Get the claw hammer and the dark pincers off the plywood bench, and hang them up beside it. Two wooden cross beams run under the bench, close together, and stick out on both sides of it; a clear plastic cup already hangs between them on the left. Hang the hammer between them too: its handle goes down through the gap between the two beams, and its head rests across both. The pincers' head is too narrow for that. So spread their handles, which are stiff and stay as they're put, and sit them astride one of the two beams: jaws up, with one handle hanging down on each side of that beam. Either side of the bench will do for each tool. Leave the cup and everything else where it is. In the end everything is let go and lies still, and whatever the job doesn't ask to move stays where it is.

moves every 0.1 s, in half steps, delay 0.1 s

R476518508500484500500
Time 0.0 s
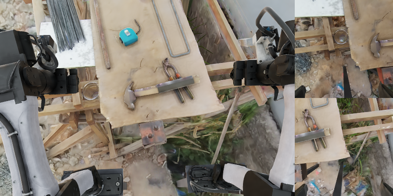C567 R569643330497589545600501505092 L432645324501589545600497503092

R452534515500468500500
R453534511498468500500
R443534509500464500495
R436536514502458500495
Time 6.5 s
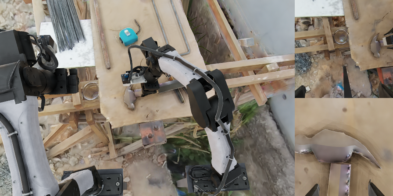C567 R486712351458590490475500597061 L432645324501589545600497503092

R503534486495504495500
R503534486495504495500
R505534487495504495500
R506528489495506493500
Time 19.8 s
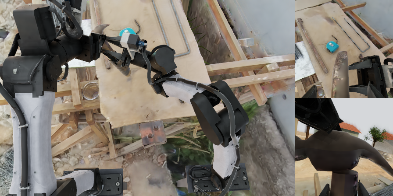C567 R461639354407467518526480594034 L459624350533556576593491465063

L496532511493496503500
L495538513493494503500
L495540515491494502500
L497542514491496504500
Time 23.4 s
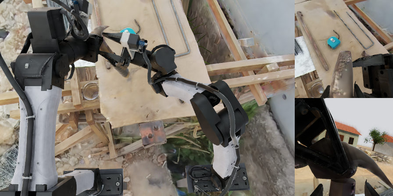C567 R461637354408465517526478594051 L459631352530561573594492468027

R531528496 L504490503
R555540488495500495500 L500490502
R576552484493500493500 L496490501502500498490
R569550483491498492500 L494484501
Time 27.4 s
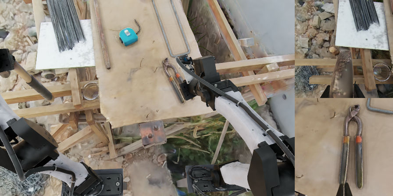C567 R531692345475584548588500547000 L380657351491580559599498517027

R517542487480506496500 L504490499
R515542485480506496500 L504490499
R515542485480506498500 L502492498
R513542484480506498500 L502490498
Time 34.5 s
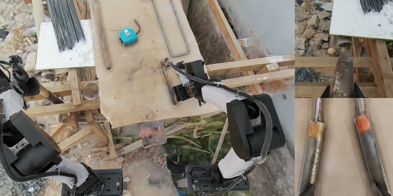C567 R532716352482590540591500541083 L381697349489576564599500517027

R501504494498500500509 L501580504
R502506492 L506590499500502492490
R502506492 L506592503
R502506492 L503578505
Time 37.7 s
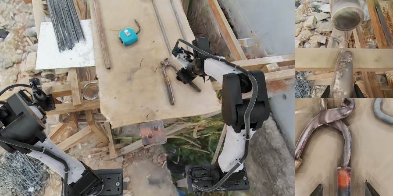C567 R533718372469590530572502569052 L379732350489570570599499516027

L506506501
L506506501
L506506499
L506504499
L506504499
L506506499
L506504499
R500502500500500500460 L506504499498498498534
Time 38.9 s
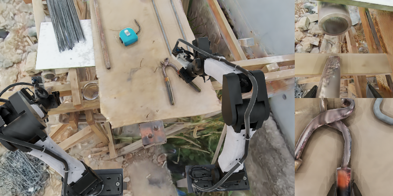C567 R533718372469590530572502569018 L383731353495568573599492514060

R500500500500500500482 L477508481492494511500
L479508484494494511500
R500486500 L483498480494496509500
R500470500 L492488480495496507500
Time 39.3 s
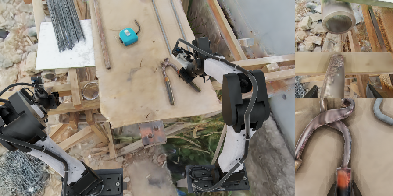C567 R533718372469590530572502569018 L381732352492570571599496515060

R494434499 L501464476
R487398502504498503490 L503438472
R468372510515492509490 L501408474505500505500
R445352522529488518490 L499396475507500507500
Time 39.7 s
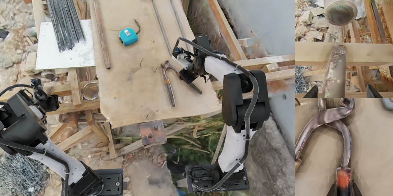C567 R533716367470593521572507569018 L382728347491573568598496517060

R446360534533488519490 L503426482507502505500
R421356530539482530490 L515430487506504503500
R400360521540476536490 L528430483503506496500
R412378512535478531490 L525436488504504499500
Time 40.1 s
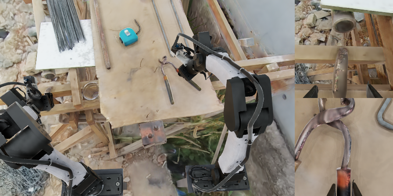C567 R528706371462588530569505573018 L383718344491574567598496517060

R405384494530474534490 L528420501510506500500
R400386491531472539490 L544418502505510495500
R386378488534468543490 L556402505505512493500
R409386486526474536490 L535410517512510500500
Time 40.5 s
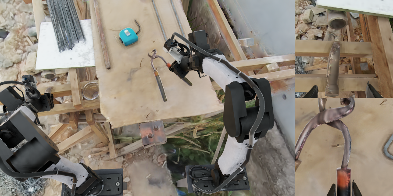C567 R516700371448578535560504580018 L389711340496577564598492516060

R406380482525472537490 L534398527516510503500
R401374485529472540490 L545400521511510496500
R387366482534468545490 L555386521509512496500
R409380474523474537490 L534400525515508499500
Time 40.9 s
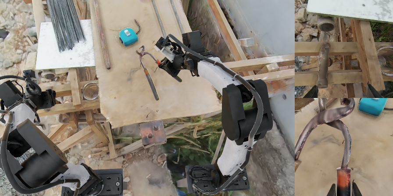C567 R505693372434566536550502587018 L395700340500577563599490512060

R412386471521474537490 L534402523515508499500
R411386475525474539490 L544408515509508494500
R419390476522476535490 L542414516511508496500
R413402467517472536490 L541400522515508499500
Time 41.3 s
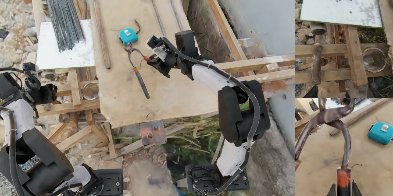C567 R494687371422553535541499591018 L399691342503577564599488509060

R404410467521470539490 L548398515511508496500
R416420472516474534490 L542412514511508496500
R413442465508472530490 L542404516513508496500
R408454468510472532490 L549402511509508494500
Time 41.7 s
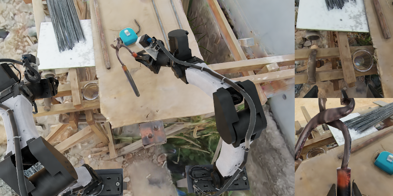C567 R483680370412536532531493595018 L405682342507578563599486506060

R422454471509476528490 L544412513511508494500
R419456466507474528490 L544404513515508497500
R412448469510472531490 L551402508511508494500
R424448473509476526490 L547412509511508494500
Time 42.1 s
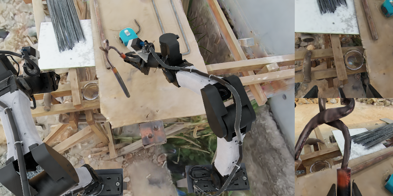C567 R472679368406521525523488597018 L410672343512578561598483503060

R418444472509472526490 L547404511513506494500
R408422480518472532490 L554402506510508492500
R421414485519476530490 L548414505509506494500
R416418480517476530490 L548412507511508494500
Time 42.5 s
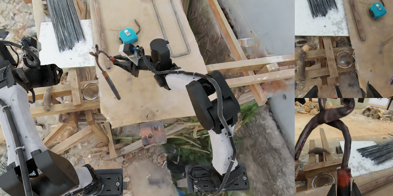C567 R460680366402510515513484598018 L416661344515577562598481500060

R418420480518474532490 L550420504508506491500
R423424485517478530490 L548422507508508491500
R432432481510480524490 L543432508508506491496
R440432482510482520490 L537446507506506491500
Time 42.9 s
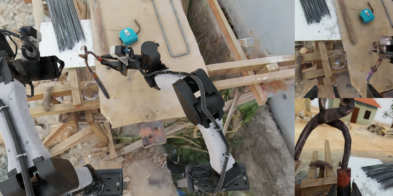C567 R450678364400497504505478597018 L421651343518576562598479497059

R447426488512486521490 L536454505504506491500
R453424489512488521490 L532458504503504493500
R459426490511490518490 L529464506503504493500
R465430491507492516490 L526470505503504493500
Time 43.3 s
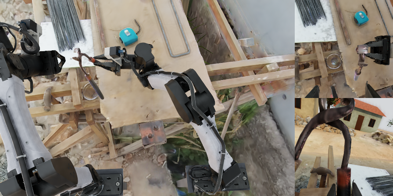C567 R445677364400491497500474597018 L425646344521576561597477495057

R467432490507494516490 L524472505503504493500
R467430490509494516490 L526472503503504493500
R467430492509494516490 L526470503505504493500
R467430492509496516490 L526470503505504493500
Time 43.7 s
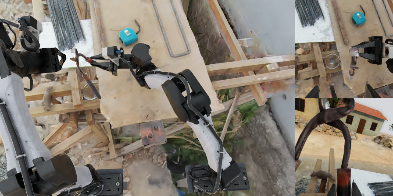C567 R442677363401488494497473596018 L426644344521576561597477495057

R473432493510498514490 L524476503503504493500
R479432492508498514490 L522480502503504494500
R483432495508500512490 L520484504503504494500
R483430495506500511490 L518484503503504494500
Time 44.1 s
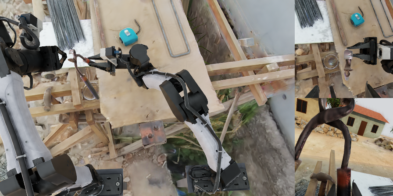C567 R441677363401487493497472596018 L427643344522576561597476495057

R483430495506500511490 L516486501503504494500
R483432495506500511490 L516486501505504495500
R487440495506500509490 L514488501505502495500
R492454498503502507490 L510490500
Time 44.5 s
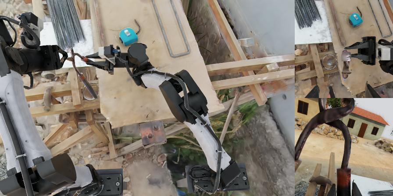C567 R439673362402485491496470595018 L428642344524576561596474494057

R499466504503504507490 L506490499
R503470507503504505490 L502492498
R503474505503504505490 L500492498
R504476501 L500492498
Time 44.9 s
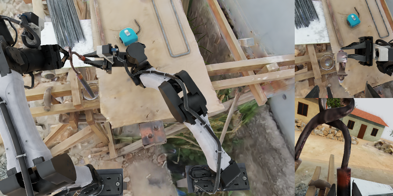C567 R438671362402483492497471596018 L429642345525575561596473493057

R504480501 L500494498
R502480498 L500494498
R503482496 L500496498
R503482496
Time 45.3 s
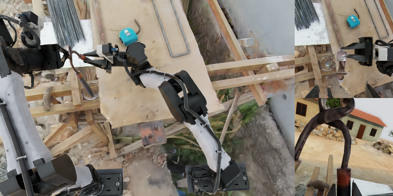C567 R438670363402483493498471596018 L429641344525574562596474493057

R502488498
hold
R500506500
R500508500
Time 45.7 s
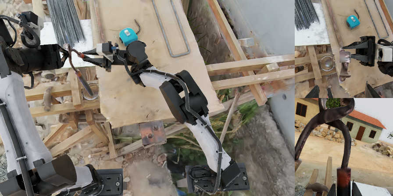C567 R438668362402482492498469595018 L429641344525574562596474493057

R500508500
R500508500
R500508500
R500508500
R500508500
R500508500
R500508500
R500508500 L508518514499496506493
R500508500 L515532525498492508494
R500508500 L513540519495490507500
R500508500 L502550513489490504500
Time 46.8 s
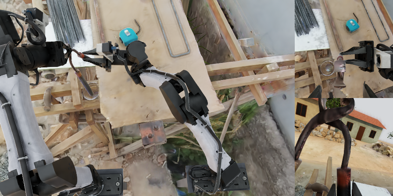C567 R438668362402482492498469595018 L432642349523573564597477492051

R500508500 L493546513491490502500
R500508500 L495544513492494500500
R500508500 L495540505492494500500
R500506500 L497540507492496500500
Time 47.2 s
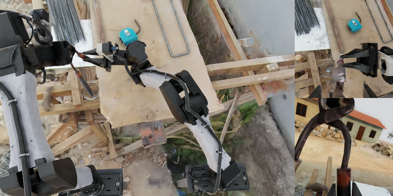C567 R438668362402482492498469595018 L432645351521573565597478494051

R500506500 L497542507492496500500
R500504500 L496540509492496500500
L497542507490496500500
L496544509490496500500
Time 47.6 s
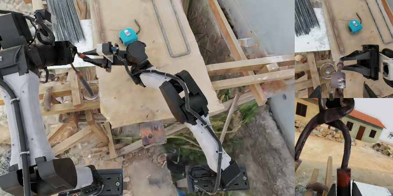C567 R438668362402482492498469595018 L433646352520573565597478494051

L496548511490498500500
L495546507490498500500
L495544505488496500500
L493540503488496500500
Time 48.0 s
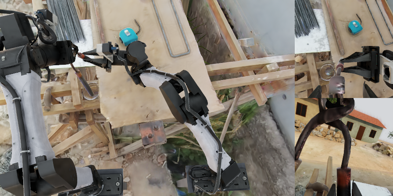C567 R438668362402482492498469595018 L433647353520573566597478494051

L493538503490496500500
L491538502490498500500
L491538502490498500500
L493532503490498500500
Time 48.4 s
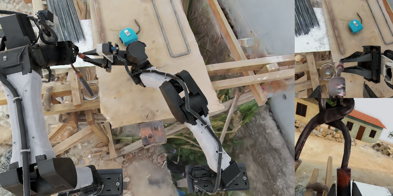C567 R438668362402482492498469595018 L433649354520574564597478495051

L494520501494498501500
L496510499
hold
hold
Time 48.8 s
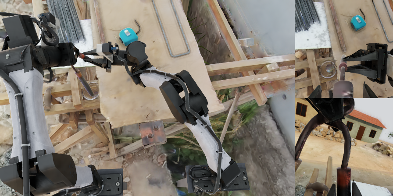C567 R438668362402482492498469595018 L433652354519576562598478497051

hold
hold
L500498500500500500460
L500498500500500500460
L500498500500500500471
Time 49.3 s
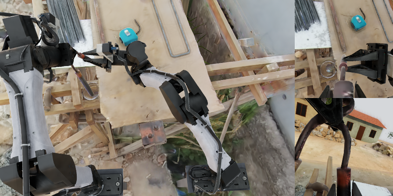C567 R438668362402482493498469595018 L433652354519576562597478496017

L500500500500500500484
L500500500500500500484
L500500500500500500484
R500502500500500500527
R500502500500500500527
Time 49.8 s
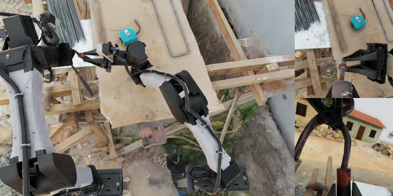C567 R438668362402482493499469595024 L433652354519576562598478497017

R500504502500498498520
R500506500 L504488501
R498504500 L506482501507502497490
R498504498 L506484501507502497490
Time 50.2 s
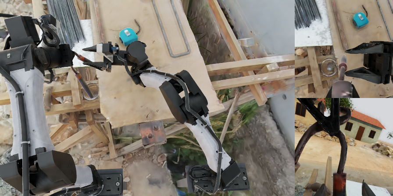C567 R438668362402482493499469595044 L432654354518578560598479498017

R509504498 L506484501507502497490
R518504499 L508484502507502497490
R539510499 L485488493506500501490
R563516502 L463492483
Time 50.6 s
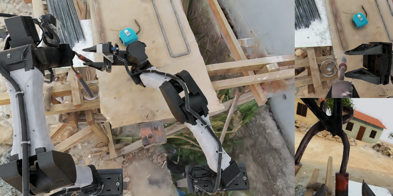C567 R439668361402481491498467595044 L432654354519577561598478497017

R572518508 L436498473501496506490
R566512509 L421504464500494508490
R557506503 L420508462500496510490
R540502495 L446504471500500508490
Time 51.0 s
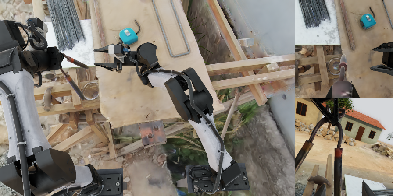C567 R449671363402481492499467594044 L419655350514577562598480503017

R531504496 L448504472498502508490
R527502497 L445506469498502508490
R529502497 L425508465498498508490
R525502499 L441508476498500508490
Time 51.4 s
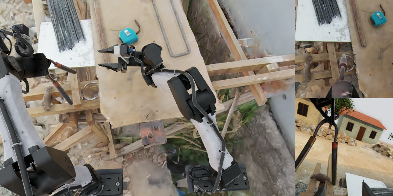C567 R453672363402482491497468595044 L407655344508578562599485507017

R520500500 L443512479499500506490
R515498499 L439514480497500506490
R513496498 L421520475497498506490
R513498498 L438516482495500505490
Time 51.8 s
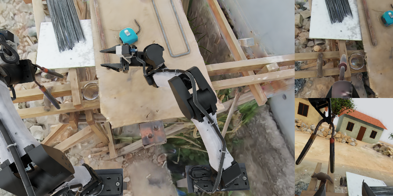C567 R453672363402482491497468595044 L399657340504579561599487510017

R513498498 L438508484498502508490
R510496500 L432502483500502508490
R506498501 L415500477500498510490
L434502485500500508490
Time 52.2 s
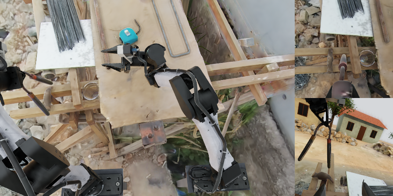C567 R455671363402482491497469595044 L387660336500580560599490513017

L438504486498500508490
L432504483500500508490
L415504477500498510490
L432502481498498508490
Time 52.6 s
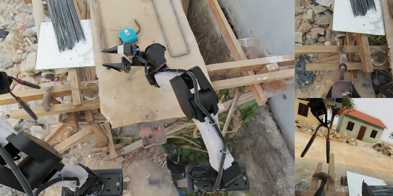C567 R455671363402482491497469595044 L377662332496581559598493516017

L440516486498500508490
L440528486500502508490
L436534486501500506490
L444558485
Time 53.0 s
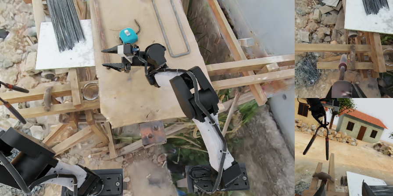C567 R455671363402482491497469595044 L367665330491580559598498518017

L458578488
L469586490497504495490
L483598491495504493490
L491600494497504493490
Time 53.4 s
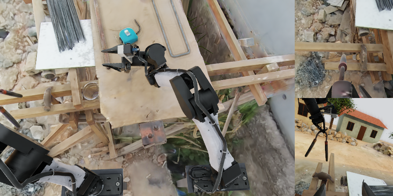C567 R455671363402482491497469595044 L360675328489580559598500518017

L496588497499504494490
L501592496497504493490
L500596498497502493490
L502588498497502493490
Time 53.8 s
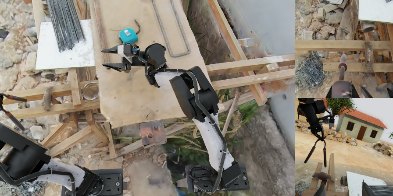C567 R455671363402482491497469595044 L359688329489580559598501517017

L506594499498502491490
L506598501497502493490
L507586503497502493490
L511592506496502491490
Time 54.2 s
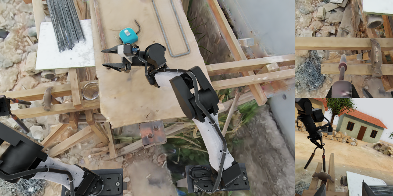C567 R455671363402482491497469595044 L358700329489580559598501517017

L508594514498500491490
L508580512498500491490
L514584511496500489490
L512578512496500491490
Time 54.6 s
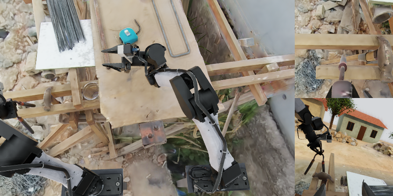C567 R455671363402482491497469595044 L357711331490580560598500517017

L510572512495500493490
L515568507496500491490
L514562503495500493490
L510556502495500493490
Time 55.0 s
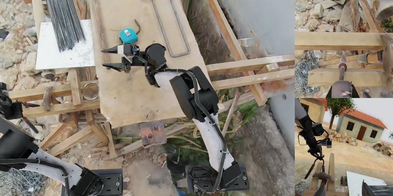C567 R455671363402482491497469595044 L357719334490579560599500517017

L512552500495500493490
L512546500495500495490
L512542500495500495490
L512542500495500495490
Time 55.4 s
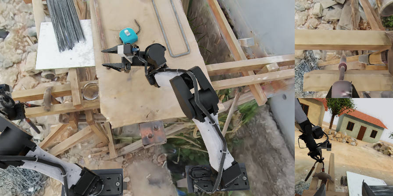C567 R455671363402482491497469595044 L357723334490579560599500517017

L512544500495498495490
L513546498493498493490
L513540496493498493490
L511532494493498495490
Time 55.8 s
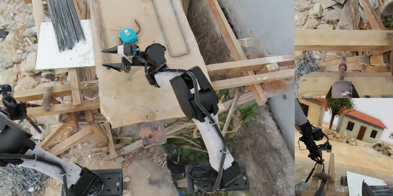C567 R455671363402482491497469595044 L357726335491579560599499517017

L507526493495500495490
L509524496494500497490
L509524496494500497490
L509524496494500497490
L507520495494500497490
L507516495
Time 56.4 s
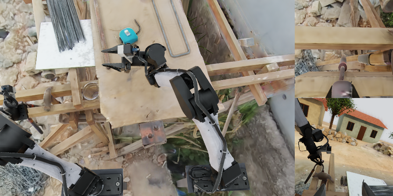C567 R455671363402482491497469595044 L358727335491580560599498517017

L503514493
L503512493
L503512493
L503510493
L502510492
L502510492
L503510493
L503510494
L503510494
L503508494
L503508494
L503508494
L503508496
L503506496
L503506496
L503506496
L502506498
L502506498
L503504496
L501506496
L500504498
L502504498
L502506498
L500504498500500498534
L500504498500500498534
L500500502500500500524
